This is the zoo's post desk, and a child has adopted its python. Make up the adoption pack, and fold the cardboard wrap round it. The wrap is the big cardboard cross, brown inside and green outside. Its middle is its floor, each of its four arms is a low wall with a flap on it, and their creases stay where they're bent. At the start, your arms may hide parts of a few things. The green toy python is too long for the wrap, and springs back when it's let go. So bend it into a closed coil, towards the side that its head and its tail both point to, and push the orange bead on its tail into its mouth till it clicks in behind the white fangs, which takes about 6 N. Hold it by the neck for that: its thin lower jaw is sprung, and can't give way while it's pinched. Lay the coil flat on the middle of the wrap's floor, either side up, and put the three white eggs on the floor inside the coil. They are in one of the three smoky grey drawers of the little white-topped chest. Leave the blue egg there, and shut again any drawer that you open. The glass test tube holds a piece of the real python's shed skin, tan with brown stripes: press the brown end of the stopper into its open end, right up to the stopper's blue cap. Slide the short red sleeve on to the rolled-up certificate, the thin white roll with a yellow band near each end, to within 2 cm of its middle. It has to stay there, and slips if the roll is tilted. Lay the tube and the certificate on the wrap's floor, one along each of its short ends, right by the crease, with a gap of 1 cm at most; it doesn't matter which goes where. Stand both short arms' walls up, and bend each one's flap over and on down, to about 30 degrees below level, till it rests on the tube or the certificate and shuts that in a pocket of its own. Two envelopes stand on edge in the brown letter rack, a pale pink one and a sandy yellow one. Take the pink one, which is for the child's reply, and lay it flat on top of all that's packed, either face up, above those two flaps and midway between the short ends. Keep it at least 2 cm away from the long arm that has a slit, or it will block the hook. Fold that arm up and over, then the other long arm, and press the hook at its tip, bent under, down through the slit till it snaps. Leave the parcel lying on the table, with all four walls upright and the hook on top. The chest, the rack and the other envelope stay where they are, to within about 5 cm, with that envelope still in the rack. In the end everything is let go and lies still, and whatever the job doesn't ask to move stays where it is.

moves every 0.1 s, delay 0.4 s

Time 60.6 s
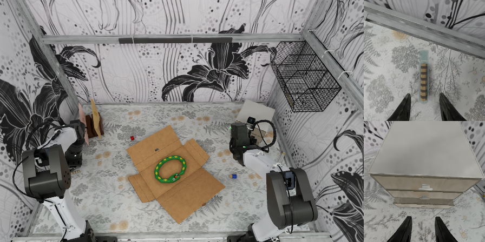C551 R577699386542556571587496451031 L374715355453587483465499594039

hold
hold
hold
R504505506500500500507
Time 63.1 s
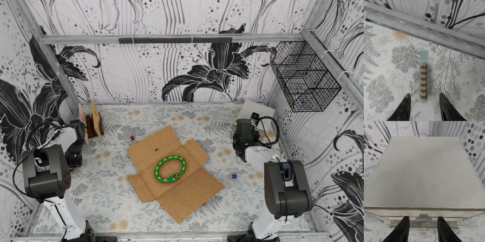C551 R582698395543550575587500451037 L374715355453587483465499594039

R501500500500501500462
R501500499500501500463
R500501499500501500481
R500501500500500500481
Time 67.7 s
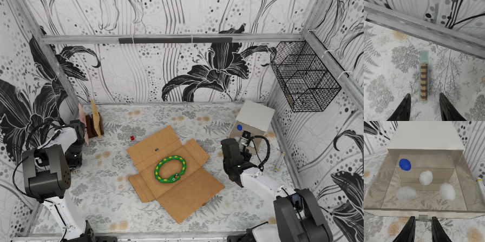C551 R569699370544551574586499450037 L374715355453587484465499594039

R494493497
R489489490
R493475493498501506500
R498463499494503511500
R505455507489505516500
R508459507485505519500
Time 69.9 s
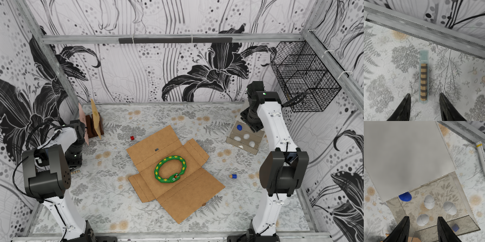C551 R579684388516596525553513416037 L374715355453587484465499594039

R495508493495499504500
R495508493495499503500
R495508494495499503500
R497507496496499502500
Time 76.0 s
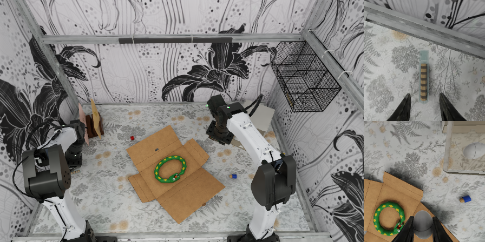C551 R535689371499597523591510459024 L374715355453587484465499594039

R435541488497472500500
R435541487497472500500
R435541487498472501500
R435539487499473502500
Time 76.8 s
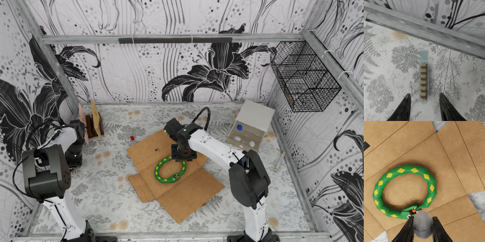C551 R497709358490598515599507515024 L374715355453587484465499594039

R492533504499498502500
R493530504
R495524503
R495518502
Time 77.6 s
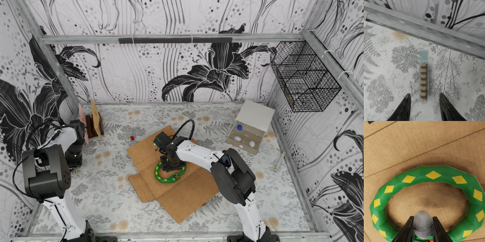C551 R488723358485598516596510526024 L374715355453587484465499594039

R500508499
R500503499
hold
hold
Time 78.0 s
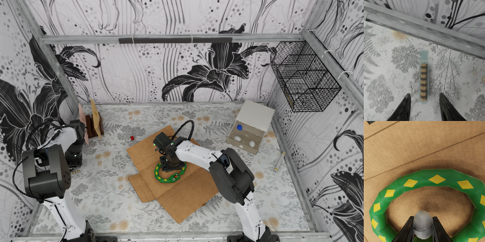C551 R487726358485598515596511526024 L374715355453587484465499594039

hold
R501499500500500499514
R500499500500500500510
R500499500500500500505
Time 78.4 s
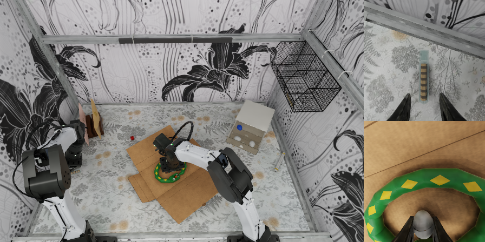C551 R487727357485598514596511527024 L374715355453587484465499594039

hold
hold
hold
hold
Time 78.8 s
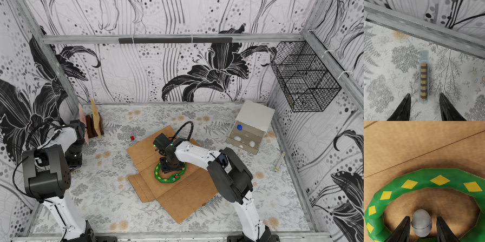C551 R487727357485598514596511527034 L374715355453587484465499594039

R501490500
R501481500
R501469501
R500458503
R520451507502505501500
R542447509501510501500
R561446511501514501500
R569450511500516501500
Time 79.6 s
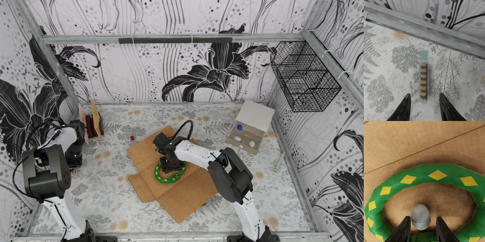C551 R487723357487598512596510527034 L374715355453587484465499594039

R569458507499516500500
R567463504498515499500
R566464502497514499500
R566462503498514499500
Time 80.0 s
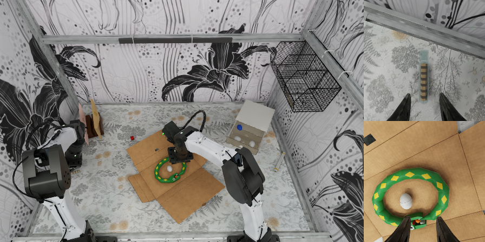C551 R503709363487598516598511514034 L374715355453587484465499594039

R566461503498514500500
R565457505500514500500
R565457506500514501500
R565458505500514500500
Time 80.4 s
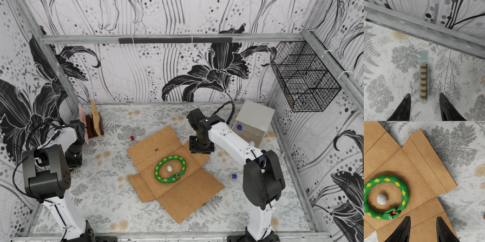C551 R525700367491598515599510495034 L374715355453587484465499594039

R565464504498514500500
R566470503496514500500
R566489503491514499500
R565508503486514498500
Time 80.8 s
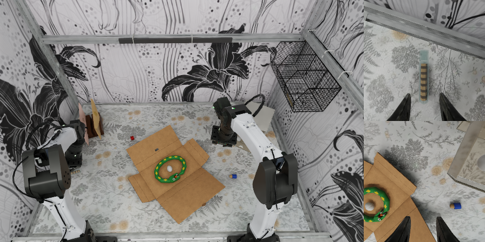C551 R548689372495599516597509475034 L374715355453587484465499594039

R552519500484511498500
R540520498485508499500
R521509496491504499500
R508500495495501499500
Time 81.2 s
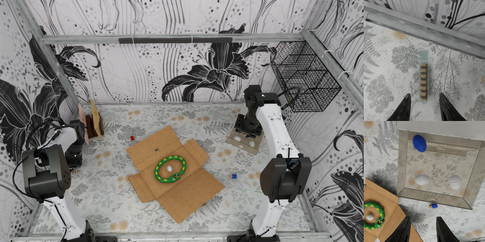C551 R572683376498599513590507457034 L374715355453587484465499594039

R501495495
R501495496
R501497497
R501497498
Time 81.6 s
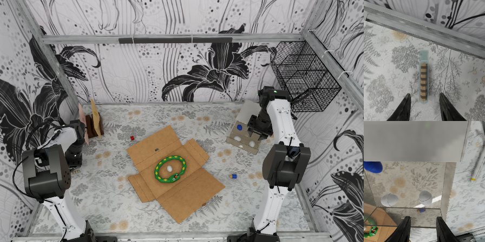C551 R582689376498600501586502449034 L374715355453587484465499594039

R501497498
R500498499
hold
hold
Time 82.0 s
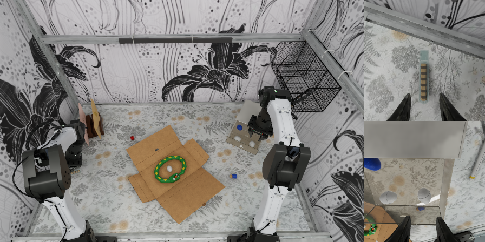C551 R582688375498600500586502449034 L374715355453587484465499594039

hold
hold
R499512501
R499522502
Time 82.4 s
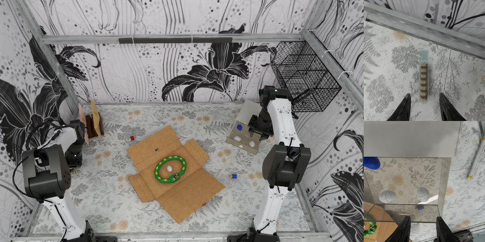C551 R583687375499600500586501449034 L374715355453587484465499594039

R500525502
R500520505
R500514507505500499500
R500511506505500499500
R500508505505500499500
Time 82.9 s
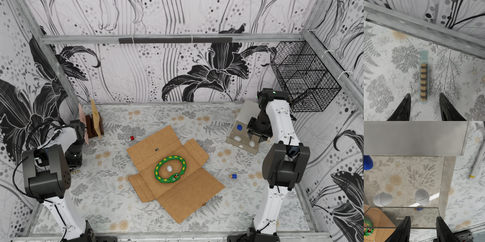C551 R582694374499600496586499450034 L374715355453587484465499594039

R501501506505500499500
R501499505505500499500
R501500503505500500500
R500503502504500500500
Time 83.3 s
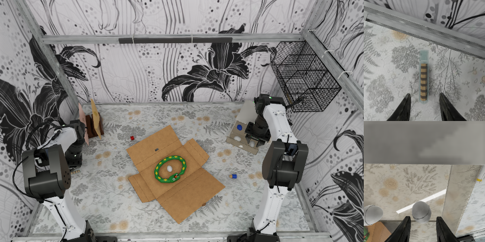C551 R582700374499600496587499450034 L374715355453587484465499594039

R500503501504500500500
R500498503505500500500
R500497501504500500500
R500497501
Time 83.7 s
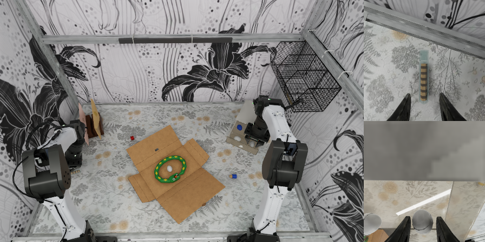C551 R582703375499600496587499450034 L374715355453587484465499594039

R500497500
R500496500
R500497500
R500497501
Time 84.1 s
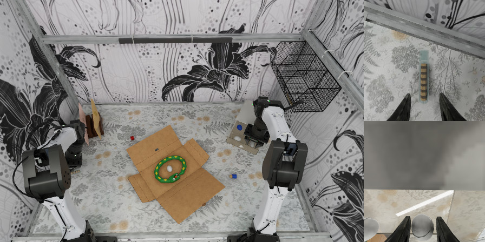C551 R582703375500600498587499450034 L374715355453587484465499594039

R500496500
R500496500
R500497500
R500497500
R500497500
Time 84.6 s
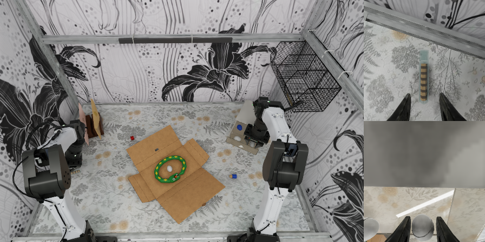C551 R582703375500600499587500450034 L374715355453587484465499594039

R500498500
hold
hold
hold
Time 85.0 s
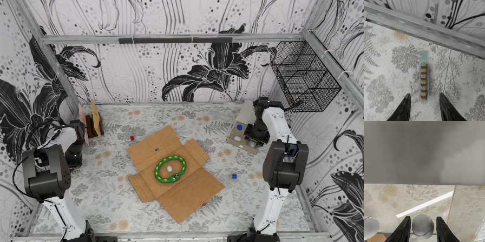C551 R582703376500600500587500450034 L374715355453587484465499594039

R500499500500501500485
R500499500500501500485
R500499500500501500492
R500499500500501500495
R500499500500500500495
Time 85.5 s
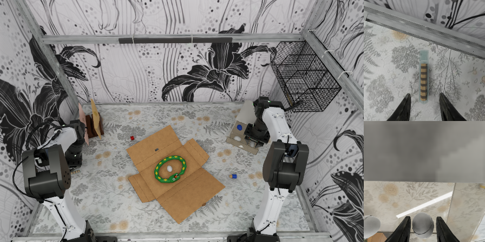C551 R582702376500600500587500450027 L374715355453587484465499594039

R500500500500500500495
R500486500500500500505
R500473499
R500458500
R500454498
R486459492502501501500
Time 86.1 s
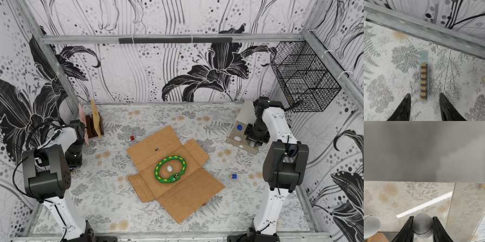C551 R582702375500600500587500450024 L374715355453587484465499594039

R473468488505502502500
R454483485507504503500
R441485488513505503500
R434498493512507503500
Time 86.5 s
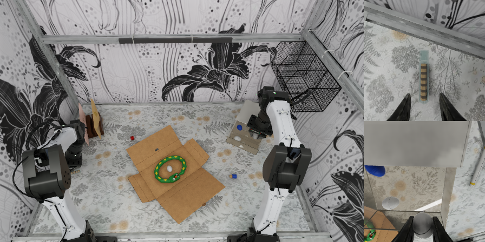C551 R582685378501600509587504450024 L374715355453587484465499594039

R434509500509509503500
R436522505504511503500
R439531506501512502500
R442535503498512500500
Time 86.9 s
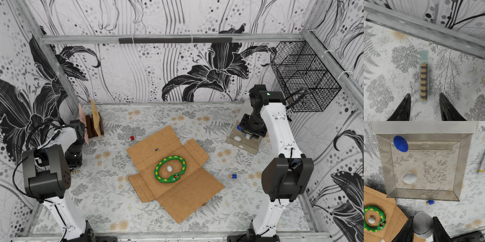C551 R565679370499599516586509450024 L374715355453587484465499594039

R443538503496512500500
R443543502494512499500
R444547501493512498500
R443546499493512498500
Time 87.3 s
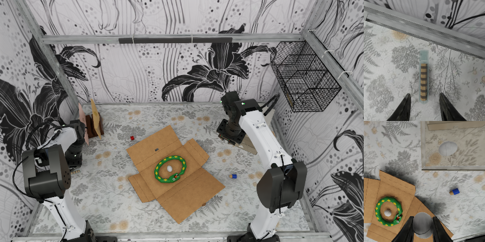C551 R543683367496598518584513447024 L374715355453587484465499594039

R442543500494511498500
R441539501494511499500
R440539500494511499500
R443542498493510499500
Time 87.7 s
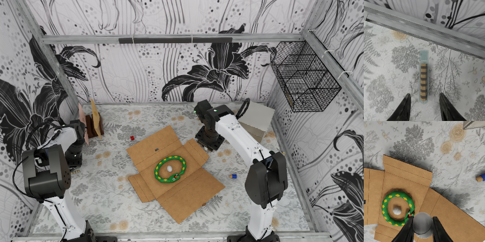C551 R523695365497599510580509440024 L374715355453587484465499594039

R447546494492510498500
R465549494493508498500
R482552495495506497500
R495545498497504498500
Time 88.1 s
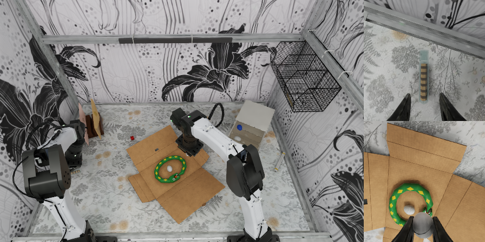C551 R503705365497600506575507435024 L374715355453587484465499594039

R498541500498503498500
R499538502498502498500
R499537502498501498500
R501532501498501497500
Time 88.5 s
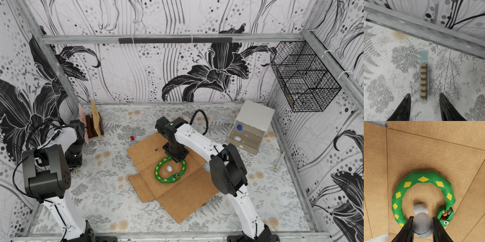C551 R494715362497600502572503431024 L374715355453587484465499594039

R501527499497501497500
R502523499497501497500
R503521499497501497500
R503521498497501497500
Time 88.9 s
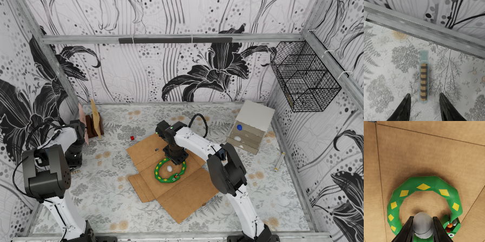C551 R494721363496600502572504430024 L374715355453587484465499594039

R503521498497500496500
R503519497497500497500
R503512498498500498500
R502504499
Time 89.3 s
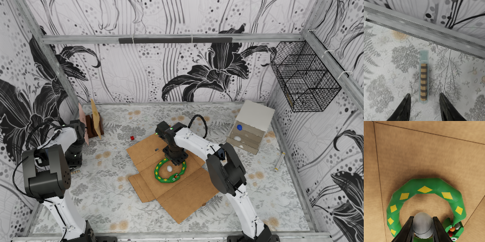C551 R493722363496600503571505430024 L374715355453587484465499594039

hold
R500498501
R500498501
hold
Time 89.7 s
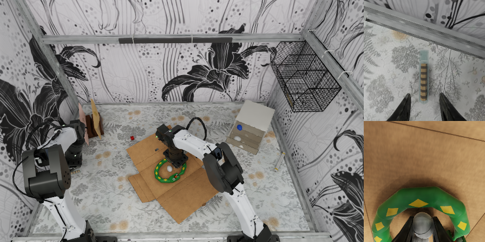C551 R494727362499600499571500430024 L374715355453587484465499594039

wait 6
R500498500501500500514
R500498500501500500510
R500498500500500500505
hold
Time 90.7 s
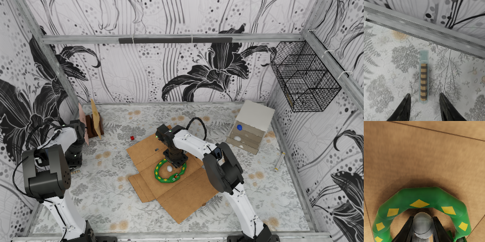C551 R494727363499600500571501430024 L374715355453587484465499594039

hold
hold
hold
R500490500
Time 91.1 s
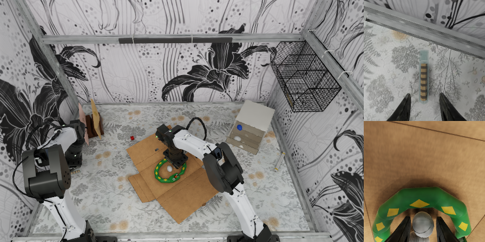C551 R494727363499600500571501430034 L374715355453587484465499594039

R500482501
R500473501
R500468500
R515460502503499500500
R529453504505497501500
R545447509507496502500
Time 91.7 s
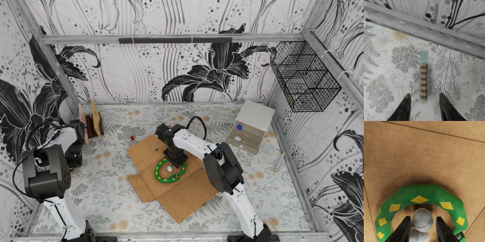C551 R494724363499600500571501430034 L374715355453587484465499594039

R554446513509494502500
R556451514510492502500
R555457512509490501500
R552459511509489500500
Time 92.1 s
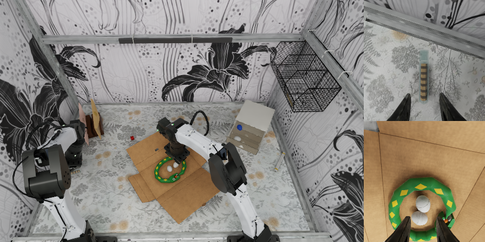C551 R499712365497600503571504430034 L374715355453587484465499594039

R551459512509489500500
R552459512510489500500
R553459512510489501500
R553460513510488501500
